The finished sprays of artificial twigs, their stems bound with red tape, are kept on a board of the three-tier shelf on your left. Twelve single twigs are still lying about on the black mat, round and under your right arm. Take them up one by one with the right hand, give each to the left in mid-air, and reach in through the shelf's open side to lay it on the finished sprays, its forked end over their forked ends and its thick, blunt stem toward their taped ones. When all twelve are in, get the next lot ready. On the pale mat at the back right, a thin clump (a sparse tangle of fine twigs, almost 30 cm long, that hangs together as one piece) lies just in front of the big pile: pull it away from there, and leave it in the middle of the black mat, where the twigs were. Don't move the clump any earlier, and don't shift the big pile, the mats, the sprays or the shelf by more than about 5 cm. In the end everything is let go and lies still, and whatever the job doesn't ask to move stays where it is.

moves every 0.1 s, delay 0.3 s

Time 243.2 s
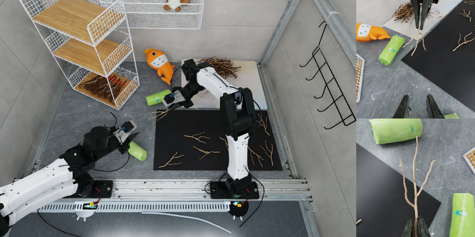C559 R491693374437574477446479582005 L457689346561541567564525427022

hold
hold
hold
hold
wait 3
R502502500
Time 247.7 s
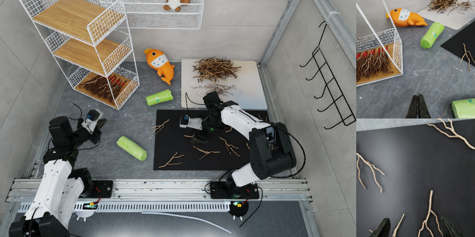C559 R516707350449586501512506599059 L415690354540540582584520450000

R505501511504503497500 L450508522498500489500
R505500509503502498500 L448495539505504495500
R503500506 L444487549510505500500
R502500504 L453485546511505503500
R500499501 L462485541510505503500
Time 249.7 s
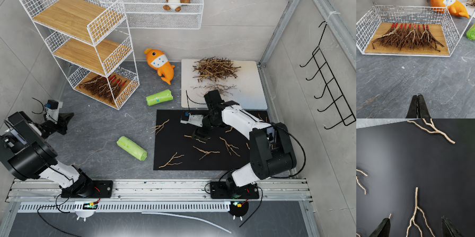C559 R518707354451587507516501599059 L382698370541542581589499455000

R496507500498500490478
R493513501497500481478
R491524502496501471488
R494533502495503465500
R503535502496506471500
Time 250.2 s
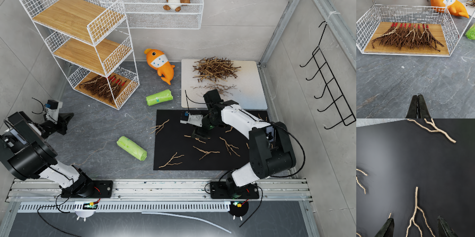C559 R516708354456590505514502599038 L382698370541542581589499455000

R509533502499507480500
R514523501501506488500
R511518501502505493500
R508513500501504495500
R507511499500503497500
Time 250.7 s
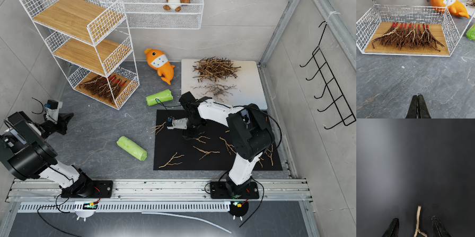C559 R512719355483599500513503599038 L382698370541542581589499455000

R506508498500503497500
R506506498500502497500
R506506497500502497500
R507507496500502497500
R506506496499502498492
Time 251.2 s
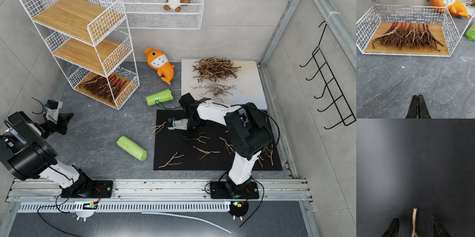C559 R513721356485599501515501599038 L382698370541542581589499455000

R504503498500502498492
R502502498499501499495
R502502498
R502502498
R502502498
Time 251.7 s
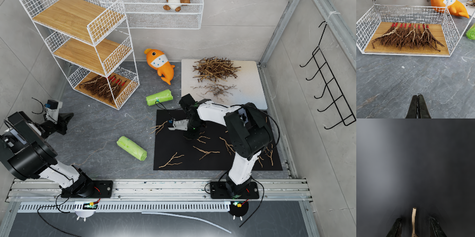C559 R513722355486599502516500599031 L382698370541542581589499455000

R502502498499500499479
R502502498499500499479
R501502498499500499489
R501502499
R501502499
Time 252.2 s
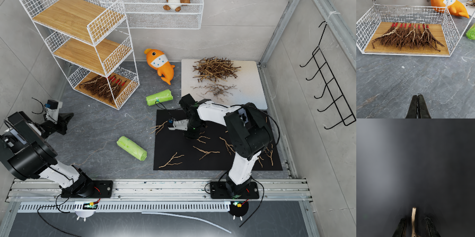C559 R514722355486599502517500599011 L382698370541542581589499455000

R501502499
R501502499500500500489
R501501499500500500489
R501501499
hold
R501501499
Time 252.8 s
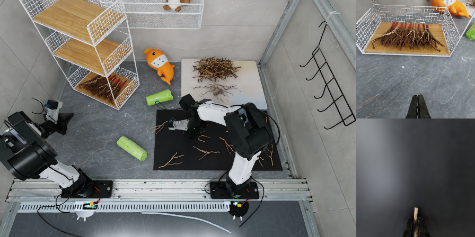C559 R514722355486599502517501599004 L382698370541542581589499455000

R501501499
R501501499
R500489499500501500496
R499476500499503500496
R494458503499516500496
R487442510500528501496
R478438517503540503496
R477443516503547504496
R479454513501552505496 L512496494501504502514
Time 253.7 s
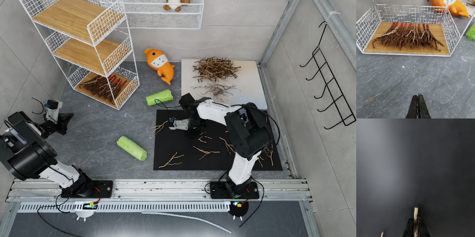C559 R514717355490600499528503596004 L382698370541542581589499455000

R480461512501555505496 L524491489501507504507
R479467515501557506496 L547485479502513506507
R477472516501557506496 L566483471502518507500
R477476517501557507496 L581488466501521505507
R477476518502557508496 L584493464500521504506
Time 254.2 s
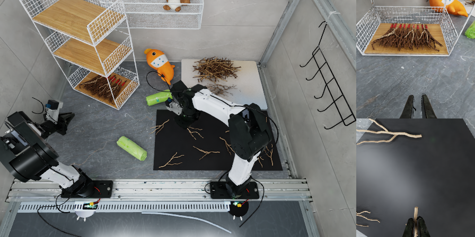C559 R505703361490599507576503565004 L385695369542542580588505452007

R477475519503558509496 L585498465499519503508
R476474520504558510496 L583501467499517502505
R476474520505558511496 L580504471499513501506
R476475520505557511496 L575507476499509500500
R477475520505556512496 L570508483499505500506
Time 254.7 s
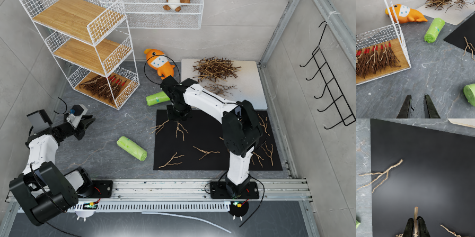C559 R498699365493599511600507502004 L419687357560542568567520428017

R477475520505555512496 L566507491500501500500
R482476517505548511496 L550506500501496499500
R484477515505540510496 L537502507503492499500
R490480510505527508496 L515499514503488498500
R494482508505516505496 L504496514504489497500
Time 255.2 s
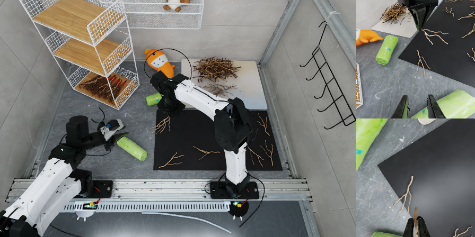C559 R490696372494598518580516442004 L453690344575543550544523413024

R496483506505508504496 L497495511504491497500
R496483506505504503496 L497497507503495497500
R495483506505502503496 L499498503502497498500
R495483506505501503496 L500499501501498498500
R495485506505500503496
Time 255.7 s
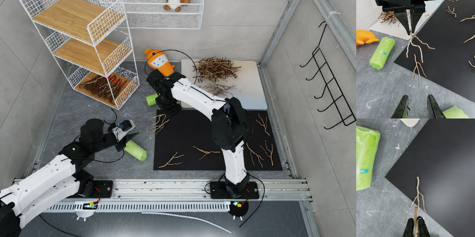C559 R489695373495598520564519425004 L457690347570543557551524418024

R497488504503500502496
R498491502
R499493501
R500496500
R501497499
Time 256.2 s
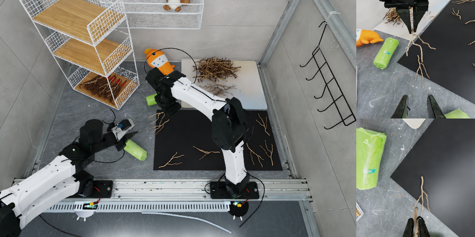C559 R487692374493597523563522425004 L456690348569542559554524419024

R501497499
R501498499
R501498499
hold
hold
R500502499
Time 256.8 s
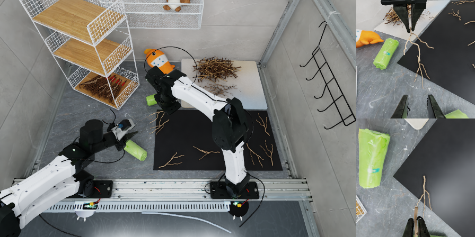C559 R487691374492597524563523426004 L456690347569541559554524419024

R500502499
R501502499
R500502499
R500502500 L511502506
R500502500 L521504512501499499500
R500502500 L534503522502498498500
R500502500 L540499532503496497500
R500502500 L536486535506495494500
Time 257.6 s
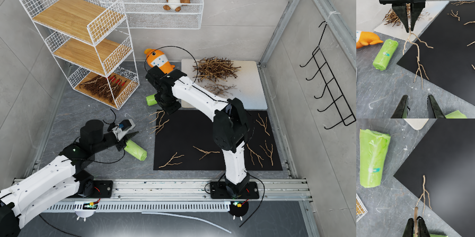C559 R487691374493597524563523426004 L459691347571542557552524418024

R500502500 L532473537509494492500
R500502500 L521466529511495490500
L512473520508496493500
L505482512505497495490
L504486509504498497490
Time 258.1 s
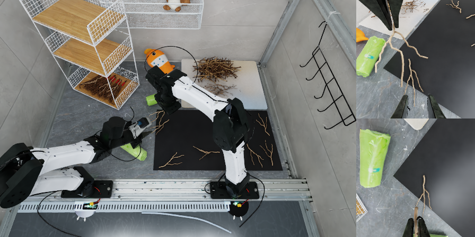C559 R487691374493597524563523426004 L472697355569545557552523418024

L504487508503498497494
L504487508503499497500
L504488507503499497500
L504488506503499497500
R499502499 L503488506503499497485
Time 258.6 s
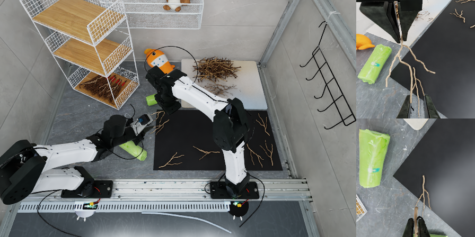C559 R488691374493597524563523425004 L472696356569543558554523419015

R499502499 L503488505503500497485
R498501500 L504489503503501497500
R497501500 L504490502503502497500
R497501500 L504490501503502497500
R497501500 L504490501503502497500
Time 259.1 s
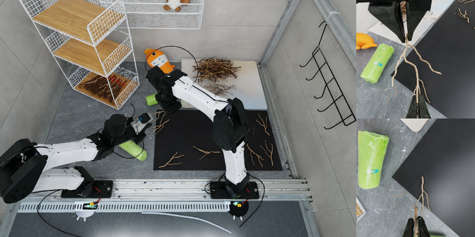C559 R488691374494597523563522425004 L472695357567543560556524420000

R497501500 L505490501503502497500
R497501500 L505490501503502497500
R497501500 L505491501503502497500
R497501500 L504491501503502497500
R498501500 L504491501502501497500
R498501500 L504491501502501498500
L504491501502501498500
L504492501502501498500
L503493501502501498500
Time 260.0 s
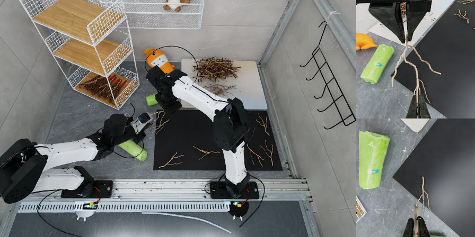C559 R488691374494597524563522425004 L472695357568543560555523420000

R498501499 L502494500
R498501499 L502495500
R498501499 L501496500
R497501498 L501497500
R497501498
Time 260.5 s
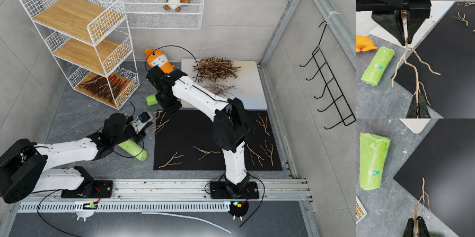C559 R489691375494597524563523425004 L472694358569541560555524420000

R497501498
R497501498
R497501498
R497501498
R497501498 L499501499500500500526
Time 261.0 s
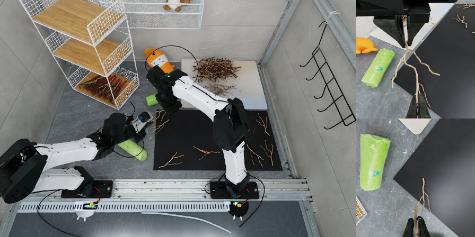C559 R489691375494597525563523425004 L473693358569540560555524420000

R497501498 L499501499500500500526
R498502496 L499501500500499501519
R500503492497498498496 L497501502
R501503491497498498496 L497501502
R501503491497498498496 L497501502
R501503491497498498496 L499499502497497504500
R502504490497498498496 L501496503494496507500
R502504490496498498496 L502494503492495510500
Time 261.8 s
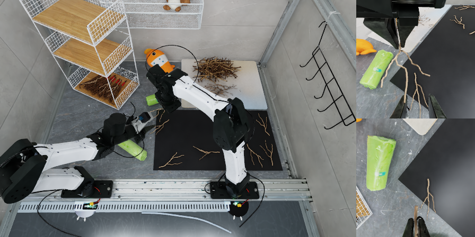C559 R487690377492596527561526425004 L473693357570540559554524419026

R502504489496498498496 L503493503490495511500
R500504488496498498496 L500498502492495508500
R498504487495497498496 L497504500494496506500
R498504486495497499496 L495509500496497504500
R498504486495497499496 L494511499496497504500
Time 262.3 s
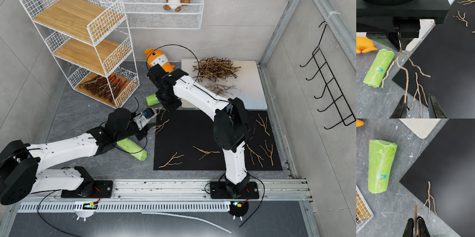C559 R489690378493596529560527425004 L476688358565549558555523420026

R498504487495497499496 L494512500496498504500
R498503488496497499496 L494513500496498504500
R498503490496498499496 L494512500496498504500
R505499501 L490525496493498507500
R513497514503504498496 L485541491489498511500
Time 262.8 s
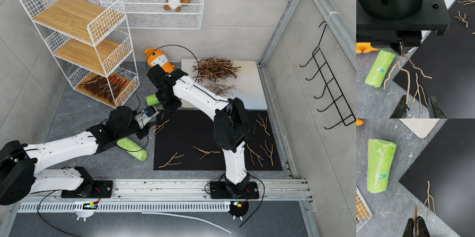C559 R486691374491597524563524426004 L477684359566545560556524421026

R513495517505504498496 L486542491488498511500
R509494515505503499496 L487541490489499511500
R505494510504502499496 L488538490490499510500
R502495506504501499496 L491528492492499508500
R500495504 L495516495495500505500
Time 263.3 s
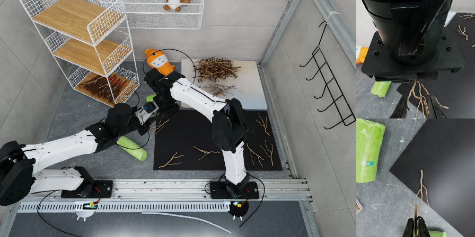C559 R487692372492597521563521425004 L477684359565546560556524421026

R499495503 L499503499
R498495502 L501498500
R498496501 L502496501
R499497500 L502495502
L502495502
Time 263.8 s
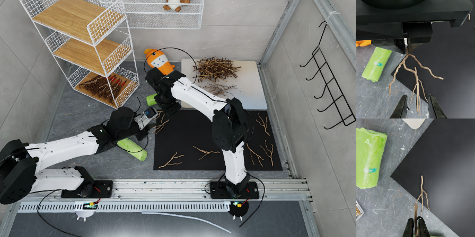C559 R487692374494597523563522426004 L474691357562554557555522420026

L502495502
L502495502
L502495502
L501495502
L502495502
L502493502
L502491501502500497500
L501490500502500496500
L501490499502500496500
L501488498502500495500
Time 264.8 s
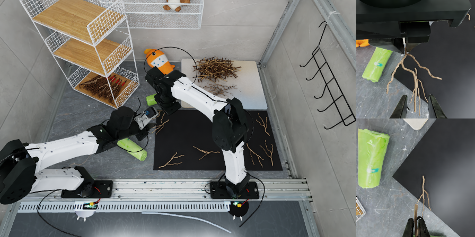C559 R487691374494597524563522426004 L475689358562553558555523420026

L501487497502500494500
L501490497501500495500
L501493497500501496500
L500497496
L500498496
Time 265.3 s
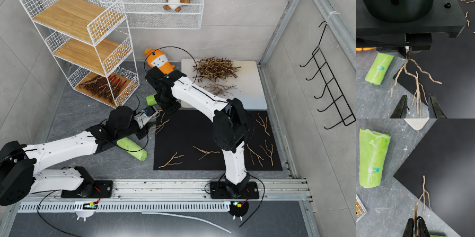C559 R487691374493597524563523426004 L475686358564549559557523421026

L500498496
L500498497
L499499497
L499501498
L499503498
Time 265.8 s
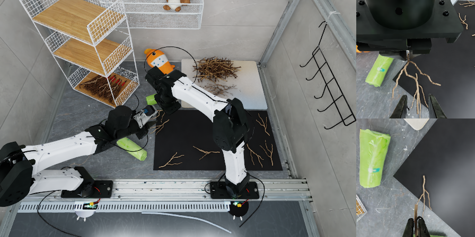C559 R487691374493597524563523426004 L475685358565548559556521420026

L499504498
L499504499
L500502499
hold
hold
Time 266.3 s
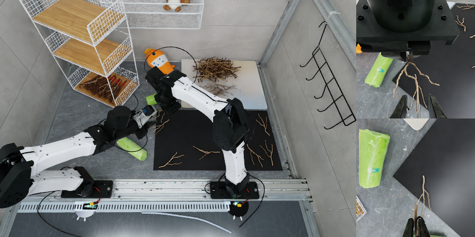C559 R487691374493597524563523426004 L475685357565548558556521420026

L500501500500500501474
L500501500500500501474
L500500500500500501490
hold
hold
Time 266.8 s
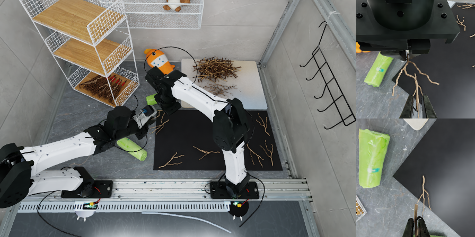C559 R488691374493597524563522426004 L475686357565548559557521420004

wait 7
R499500500500499500524
R499500500500499500524
R500500501500499500518
L501497501
L502496502
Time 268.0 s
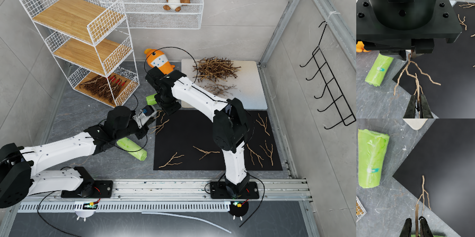C559 R487691374493597524563523425026 L475686357564550558556521420004

L502496502
R505491500 L502496501
R510481501 L502496501
R513479503500502496506 L489497498502499498497
R514479504500504492506 L476497494502498498497
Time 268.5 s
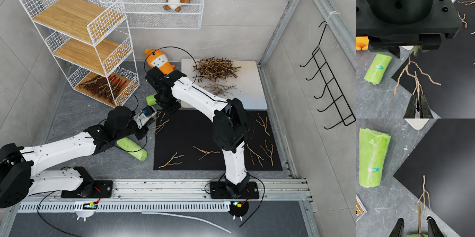C559 R487691374493597524564523426026 L474687357564550558556521420004

R509501503501507484512 L452501494501495497497
R505527502500510477509 L434510495498493498497
R501558500499514468517 L423521494494491500497
R497572498500517463513 L424527489492491500497
R499561499503516466513 L429530480491492499497
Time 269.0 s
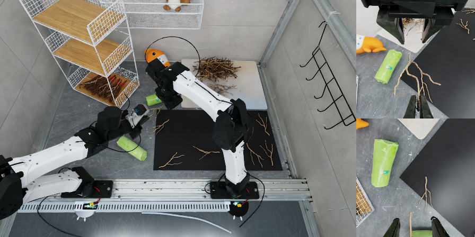C559 R488687377503596526562519424043 L459681359561541567565521427004

R504546501506515470507 L433533472490493497497
R513521501506511479500 L443534468489494496497
R516505501505508486500 L452535467489495494497
R517498499503505490500 L457536476489498491497
R512498499502503492500 L456538487489498489497
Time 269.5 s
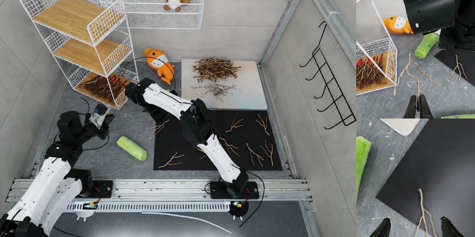C559 R483709376536590524554501416058 L424682357543538582582520447004

R510499500502502493500 L455534504491502488497
R509500500501502494500 L455526517496505489497
R507503499500502495500 L454511532502507493497
R505505498500501496500 L451502542507506498497
R503505499 L460497540509506501497
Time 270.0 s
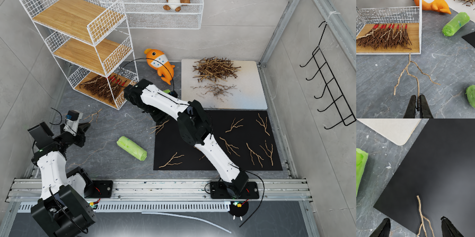C559 R485707376540588525552501415058 L402696356539548579590500456004

R501504499 L469498534507505500497
R501503498 L486500517504503498497
R500503498 L497500505502502497497
R500502498 L504501497501502496497
R499501499 L505502495500502495497
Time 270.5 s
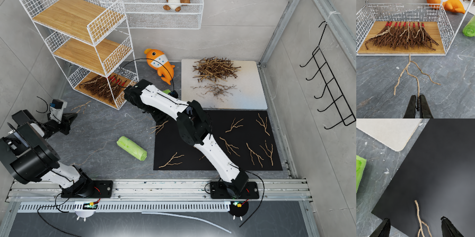C559 R487707377544586525551500414058 L384698372542544579588502452004

L505502495499501495497
L505503496499501495497
L506504496498501495497
L505504496498501495497
L504504496498500497497
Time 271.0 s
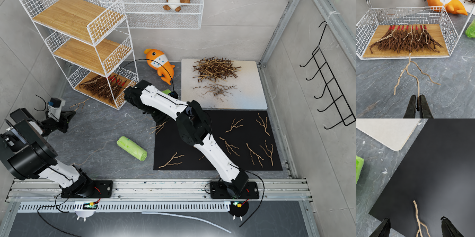C559 R487708376544586525551499414058 L384697372543542580587503451004

L503503497
L502502498
L502502498
L502502498
L502501499
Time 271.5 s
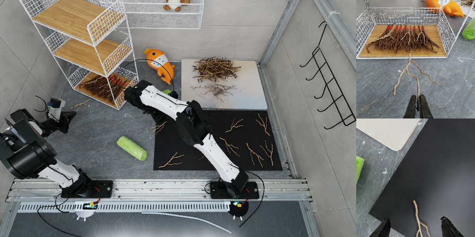C559 R487708376544586525551499414058 L385698372545542579587500451004

hold
hold
hold
R498507499494498509479 L501500514501501500497
R497513497488496517479 L503501528502502500497
R495522495483495525488 L505504552503504499497
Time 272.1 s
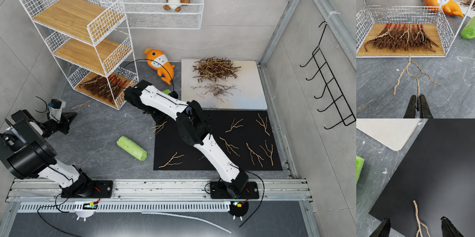C559 R487708376544586525551499414054 L385699371545542579587499451004

R490519500483494533500 L503506572504504499497
R486514505490496530500 L499503586506503500497
R482513506495496524500 L497501591507502501497
R481509506499496517500 L498502587507501501497
R483506503501497512500 L499505581507500501497
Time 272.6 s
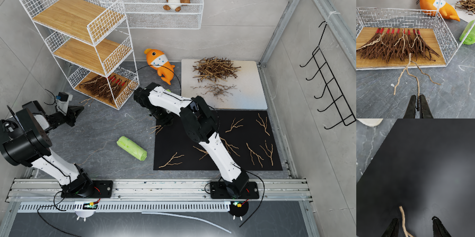C559 R490721373525597506554491417038 L391703391555539574582494443004

R486506503501498510500 L500511559505499501497
R488505502500499508500 L499515542504497502497
R489505501499499508500 L498515527503497502497
R489505501499499507500 L497514522503497503497
R489505501499499507500 L496508518503497503497
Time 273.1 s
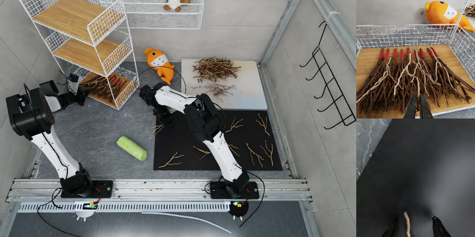C559 R489722374520598507557495418038 L393706414558534573579495439004

R489505501499499507500 L496504515503497503497
R491505501499500506492 L495501512503498503514
R492505501499500506492 L496502512503498503513
R493504499499500505495 L496502511503498503510
R496504498498500503500 L496503510502498503500
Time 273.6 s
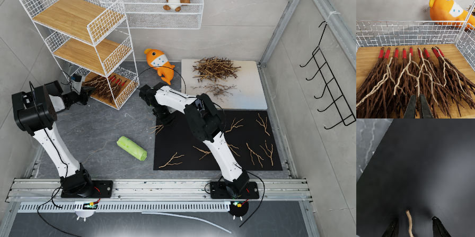C559 R487722375517598508557497418033 L393709417558534574580495440011

R496504498499500503500 L497503508501498503500
R496504498498500503500 L498502505
R496504498498500503480 L499501503
R496504497498500503480
R498504496498500502489
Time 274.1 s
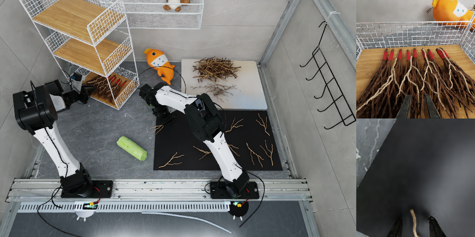C559 R486722375515598509557499418026 L392709419556534576581498441016

R502504495
R502503495
R502504495
R502503495497500499489 L493494490
R502503495497500499489 L487488480
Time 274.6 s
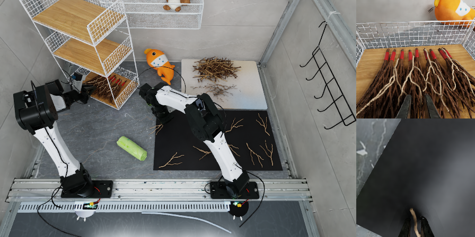C559 R485722376512599510557501418011 L392710420555534576581499442016

R503503496498500499495 L484478463500501500500
R503503496498500499495 L484467448501502500500
R503492496498500499495 L503461442503504502500
R503482496 L523463442504507503500
R505462496500500501496 L548473443502509503500
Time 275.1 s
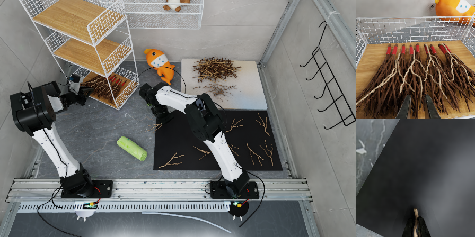C559 R485722376512599509557501418005 L387706411553536577583500444016

R508442499502500503496 L563480445502509504500
R512424505509501509496 L570483447502509504505
R514409509514502515496 L568484448503507506505
R517414511517502517496 L560485451504504507505
R518430512516503516496 L557487452503503507500
